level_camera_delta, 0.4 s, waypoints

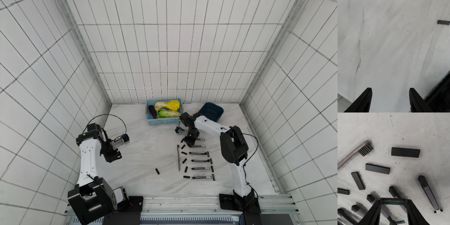R 138 846 458, 1 100 -5, 51 4 86, 38. L -285 730 333, 24 95 20, 58 3 -81, 50. Camera 892, -1 76 65, 100 1 0

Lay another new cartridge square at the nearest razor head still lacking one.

R584495510509451506462 L500500500500500500501
